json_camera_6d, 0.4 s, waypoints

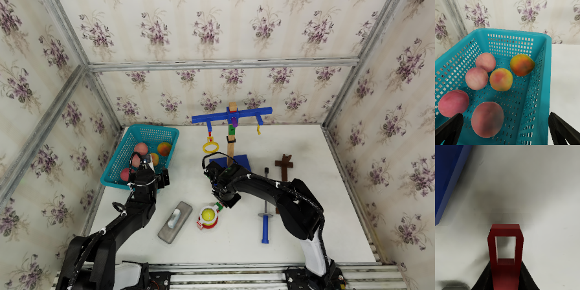R 30 237 938, -6 55 83, 72 60 -35, 24. L -272 105 919, -19 -45 87, 98 -11 15, 94. Camera 923, -1 -63 -78
{"right": {"position": [0.030, 0.237, 0.938], "rotation": [0.696, -0.574, 0.432, 0.716, 0.605, -0.349], "gripper": 0.024}, "left": {"position": [-0.272, 0.105, 0.919], "rotation": [-0.027, -0.886, -0.463, 0.982, -0.109, 0.153], "gripper": 0.094}}

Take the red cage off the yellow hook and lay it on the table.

{"right": {"position": [0.043, 0.255, 0.935], "rotation": [0.705, -0.549, 0.449, 0.709, 0.558, -0.432], "gripper": 0.013}, "left": {"position": [-0.272, 0.105, 0.919], "rotation": [-0.027, -0.886, -0.463, 0.982, -0.109, 0.153], "gripper": 0.094}}
